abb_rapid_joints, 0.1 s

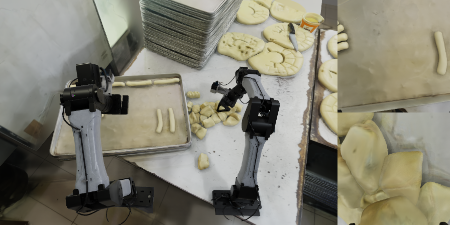R joints -6 137 118 -74 -22 -66, 455 -210 55, -1 39 -92, 86 -47 -21, 76. L joints 12 76 99 -84 7 10, 273 269 318, 48 -1 -88, 0 -100 1, 95. Camera -99 45 894, 52 3 -86, 3 -100 -1
T_ROB_R: MoveAbsJ [-5.9,136.6,117.5,-74.2,-22.3,-65.5], vmax, fine, tool0;
T_ROB_R: g_MoveTo 75.5;
T_ROB_L: MoveAbsJ [12.1,76.0,98.6,-84.5,6.6,10.2], vmax, fine, tool0;
T_ROB_L: g_MoveTo 94.6;

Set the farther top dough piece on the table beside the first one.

T_ROB_R: MoveAbsJ [-6.0,136.4,117.2,-74.1,-22.2,-65.5], vmax, fine, tool0;
T_ROB_R: g_MoveTo 76.2;
